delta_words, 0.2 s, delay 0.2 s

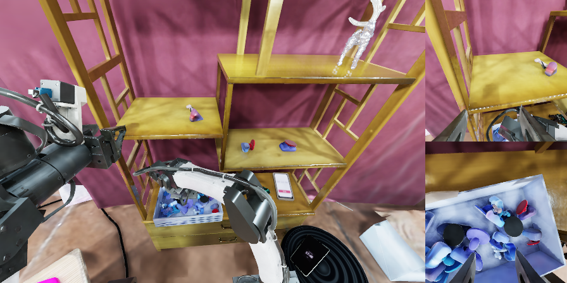R -71 608 407, 22 87 44, 98 -19 -10, 42. L -219 210 293, 9 15 99, 100 0 -9, 57. Camera 724, 2 63 78, 100 -3 0

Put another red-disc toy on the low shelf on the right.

R right 40 up 2 away 10 tipaway 10 cw 23 tipright 3 close 11 L right 0 tipaway 0 open 1
